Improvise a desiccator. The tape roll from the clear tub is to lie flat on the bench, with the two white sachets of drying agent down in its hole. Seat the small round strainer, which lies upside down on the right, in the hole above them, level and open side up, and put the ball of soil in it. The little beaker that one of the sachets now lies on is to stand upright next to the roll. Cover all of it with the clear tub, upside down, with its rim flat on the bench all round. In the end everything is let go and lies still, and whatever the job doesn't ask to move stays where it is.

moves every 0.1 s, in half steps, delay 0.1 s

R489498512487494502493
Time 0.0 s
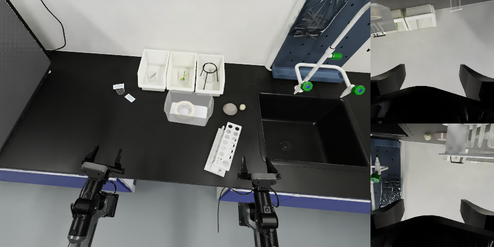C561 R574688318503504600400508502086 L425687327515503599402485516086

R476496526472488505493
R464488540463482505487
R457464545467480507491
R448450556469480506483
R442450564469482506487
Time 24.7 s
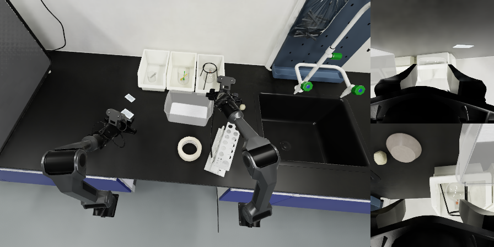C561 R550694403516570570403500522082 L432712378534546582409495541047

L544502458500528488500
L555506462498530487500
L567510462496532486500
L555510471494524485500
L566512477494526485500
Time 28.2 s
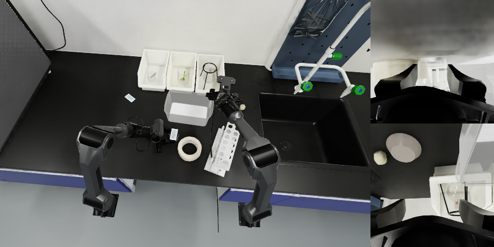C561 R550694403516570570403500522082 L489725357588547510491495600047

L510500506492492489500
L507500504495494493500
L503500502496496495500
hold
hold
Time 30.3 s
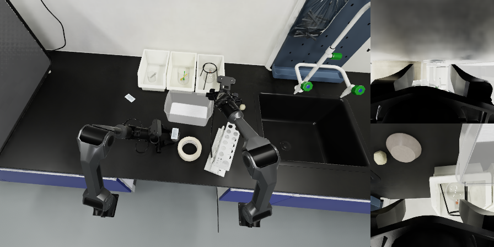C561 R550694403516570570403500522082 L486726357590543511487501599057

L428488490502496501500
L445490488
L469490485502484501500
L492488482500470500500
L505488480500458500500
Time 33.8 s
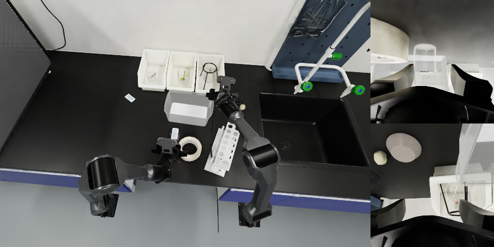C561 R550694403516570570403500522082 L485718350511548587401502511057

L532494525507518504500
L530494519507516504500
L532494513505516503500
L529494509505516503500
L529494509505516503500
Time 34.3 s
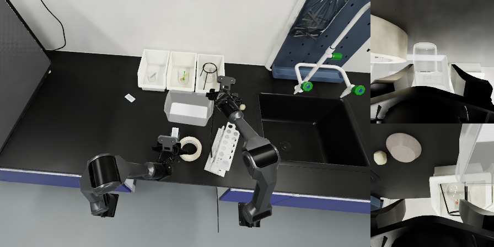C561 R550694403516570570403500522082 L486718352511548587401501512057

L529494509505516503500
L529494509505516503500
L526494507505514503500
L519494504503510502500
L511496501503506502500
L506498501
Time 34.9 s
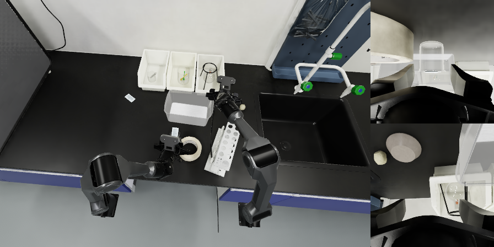C561 R550694403516570570403500522082 L489717353516547587402500518057

L502498501
hold
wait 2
L500498500500500500495
L499498502500498500495
L498498499500498500492
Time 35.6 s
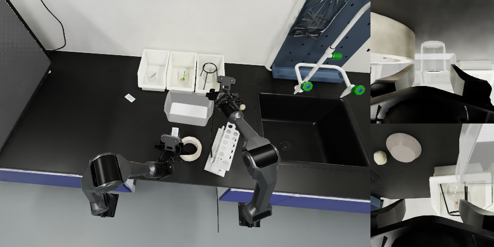C561 R550694403516570570403500522082 L490717353517546587402499520054

L498498499500500500492
L497500501500498500492
L497500501500498500492
L497500501500500500492
L497500501500500500492
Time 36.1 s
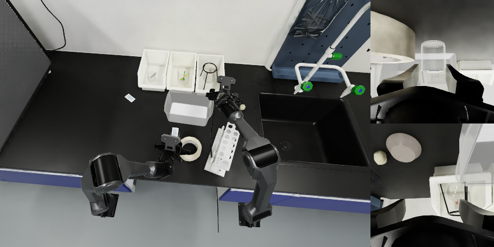C561 R550694403516570570403500522082 L490717353517546587402499519041

L498500499500500500492
L500498500500500500492
L500500500500500500492
L500500500500500500492
L500498500500500500495
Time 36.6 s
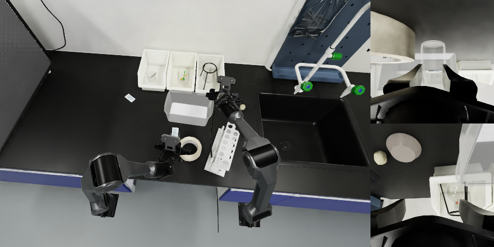C561 R550694403516570570403500522082 L490717353517546587402499519031

L497468496500500500495
L494438494500500500506
L500434488497510489500
L511446485491520479500
L520474481483530472500
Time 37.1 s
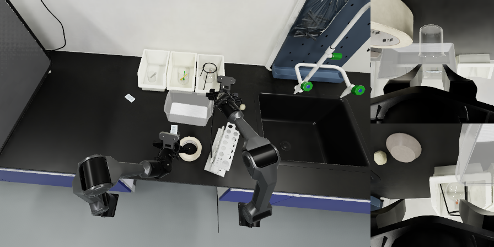C561 R550694403516570570403500522082 L489709352519546587402502520030

L526496478479536472500
L530506475474536472500
L532508472471536474500
L533508470466534479500
L532508467461534483500
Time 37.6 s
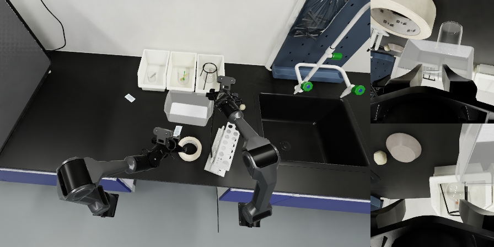C561 R550694403516570570403500522082 L492706350544550574410524537030

L531508465457532490500
L533502466456532496500
L535496467460530505500
L533496466460528514500
L526502466463524525500
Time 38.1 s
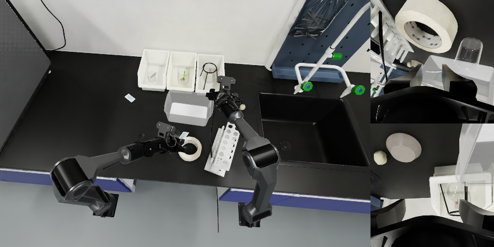C561 R550694403516570570403500522082 L498706345560564549421538548030

L520512468467520534500
L517512470473514540500
L516512472478512543500
L516510468486508545500
L513510468490506547500
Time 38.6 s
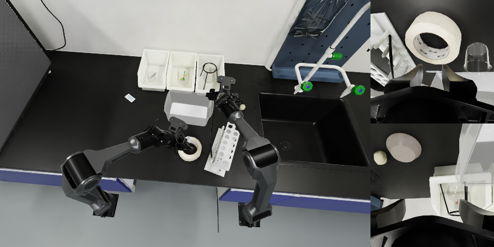C561 R550694403516570570403500522082 L502705341547583531421524556030

L510508469496500548500
L507506472502498549500
L499506477501496535500
L491506483497496521500
L486506488494494510500
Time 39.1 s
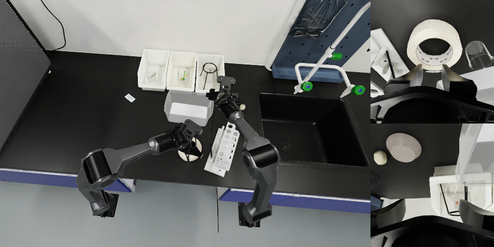C561 R550694403516570570403500522082 L507706338525591532419501559030

L485504489493494508500
L490524494487494511500
L494540499482496515500
L496540500482498513500
L496538500482498511500
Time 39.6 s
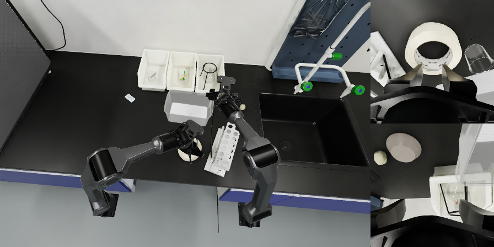C561 R550694403516570570403500522082 L507709339520593530419499558030

L497532498483498509500
L497526498485498510500
L496520495486498508500
L494516494489498508500
L494514494490498506500
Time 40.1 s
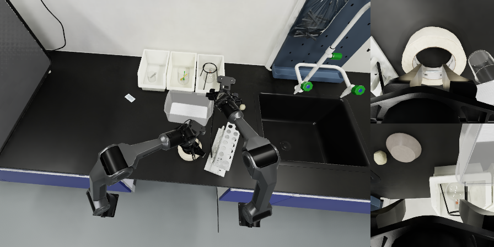C561 R550694403516570570403500522082 L508716340516596524419499558030

L493514496490498506500
L493514496490498506500
L493512496490498506500
L491508495490498506500
L491502492491496504500
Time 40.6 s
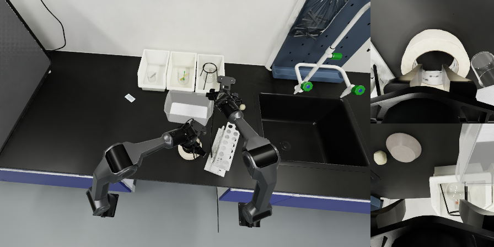C561 R550694403516570570403500522082 L509719341514597521419499559030

L490498490494496503500
L490496490494496503500
L490496490494496503500
L490496490494496503500
L491496491495498502500
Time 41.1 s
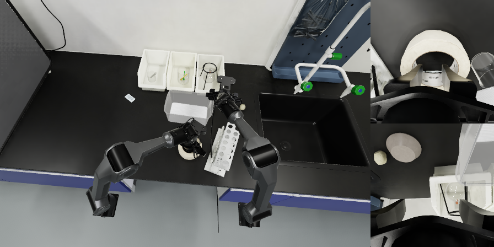C561 R550694403516570570403500522082 L509719342513597520419499558030

L493496492
L497496494
L497496496
L497496498
L498496499
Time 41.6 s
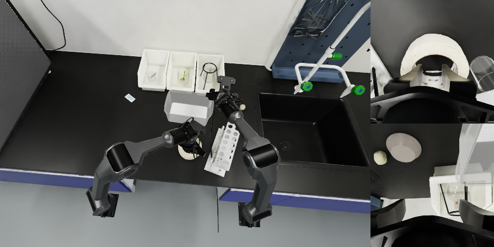C561 R550694403516570570403500522082 L508719341512598518418499557030

hold
hold
hold
hold
hold
L500500500500500500514
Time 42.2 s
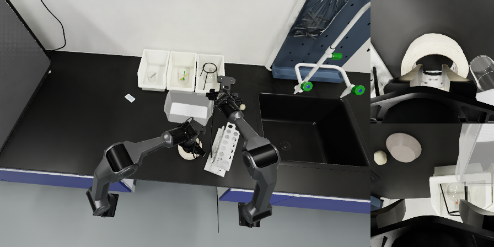C561 R550694403516570570403500522082 L508719341512597519418499558030

L500500500500500500507
hold
hold
hold
hold
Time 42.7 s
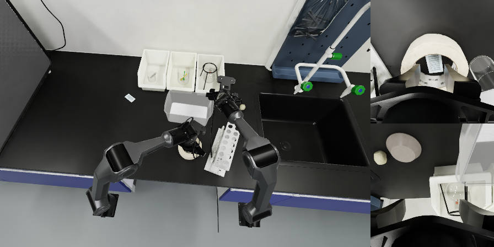C561 R550694403516570570403500522082 L508719341512597518418499558038

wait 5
L500480500506500497500
L500460500511500492500
L496422503516498488500
L495394509519498486500
L469412519518496489509
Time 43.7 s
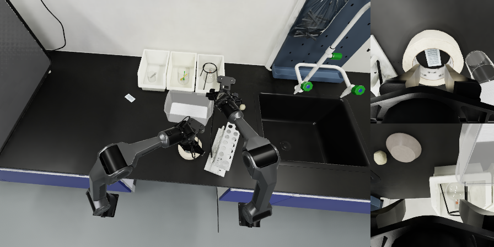C561 R550694403516570570403500522082 L507709341517596524418501557038

L446440527514494492509
L430464534513494493505
L448486531509496496500
L451496534509496496508
L445502538510496494508
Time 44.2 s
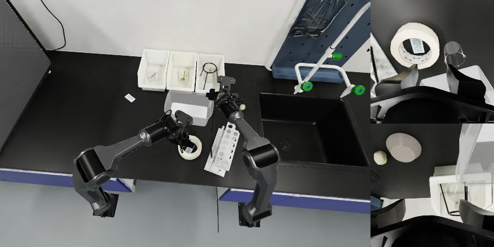C561 R550694403516570570403500522082 L495700344520593530415501553047

L434504541512494495505
L451504534510496494500
L453502535510494494509
L446504539513494493509
L435506542513492493505
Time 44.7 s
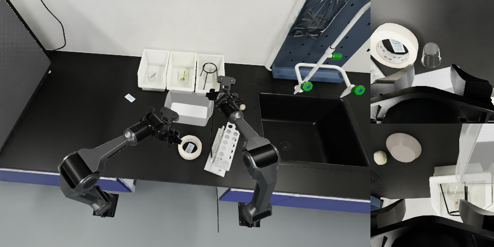C561 R550694403516570570403500522082 L482699349520591535413501549059

L454506536510494494500
L455504539512492495500
L449504542513490493500
L438506545516488493500
L454506541513490493500
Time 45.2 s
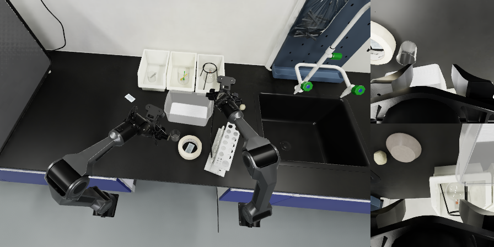C561 R550694403516570570403500522082 L468699354520589542409500542062

L457508545512488495500
L452508553513484498500
L441510561514482499500
L457508552513486498500
L460512560512482500500
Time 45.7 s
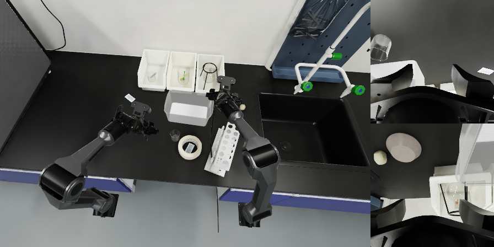C561 R550694403516570570403500522082 L455700360516586549405499531062

L460516572510476503500
L460520576510472503500
L465524588509468505500
L471526596510466506500
L481522588510472506500
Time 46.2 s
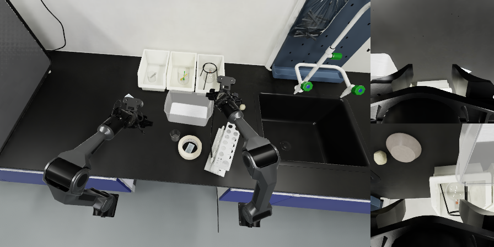C561 R550694403516570570403500522082 L445702370503584554401495513062

L480524589511472504500
L475524594513470505500
L478520584513472505500
L476522588516472504500
L473522590518472505500
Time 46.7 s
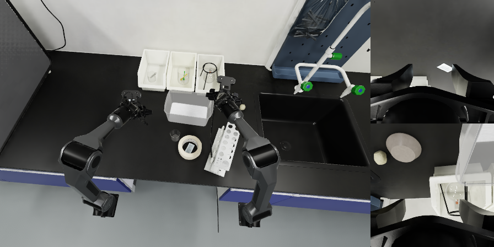C561 R550694403516570570403500522082 L439707384487581557401491490062

L476520580518476505500
L472518583519474506500
L471516589524474506500
L473512581522478505500
L469514579522478505500
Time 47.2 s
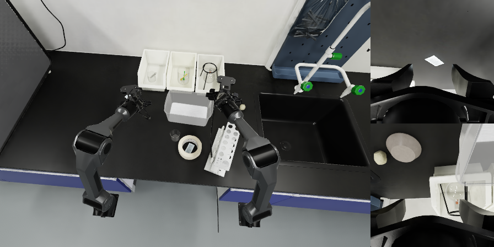C561 R550694403516570570403500522082 L433712398473575560405491469062

L471510576525478505500
L474508575525480505500
L480500556519488506500
L483496548517490507500
L485492544515492506500
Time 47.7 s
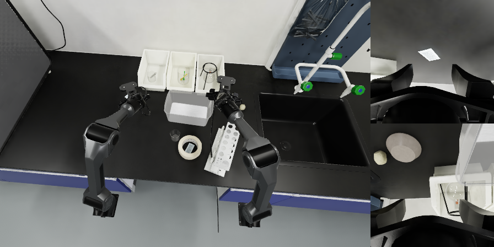C561 R550694403516570570403500522082 L428716410463567564412495453062

L485490544516492504500
L483490539515494506500
L484490532514496508500
L487488532514496508500
L490486531512496507500
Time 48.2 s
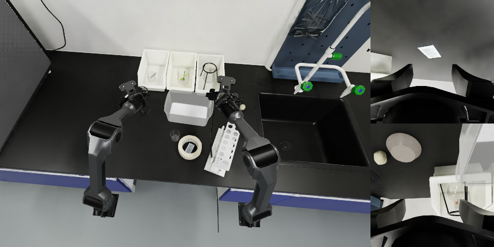C561 R550694403516570570403500522082 L426718415459564565414499448062

L490484531512498507500
L489482528512498507500
L489482524509498508500
L492480518508500507500
L494478515507502508500
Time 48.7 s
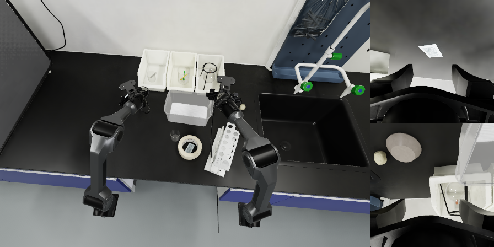C561 R550694403516570570403500522082 L425719418458562566416501446062

L495478513507502508500
L495478513507502508500
L495478513507502508500
L497482510505502507500
L497488505
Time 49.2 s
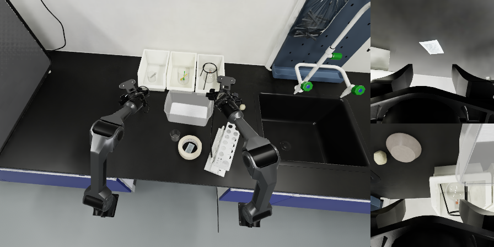C561 R550694403516570570402500522082 L425718419457559568416501446062

L496494503
L496498500
hold
hold
hold
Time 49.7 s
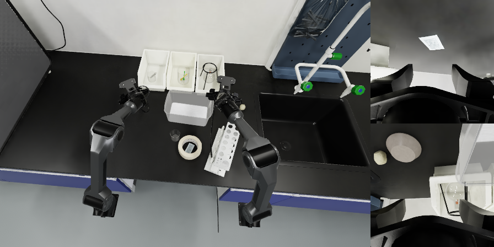C561 R550694403516570570402500522082 L425717420456558569415500447062

L497522505495496497500
L495538509493494496500
L494546510491494495500
L493536505493496496500
L493528505494496494500
L494520506496496495500
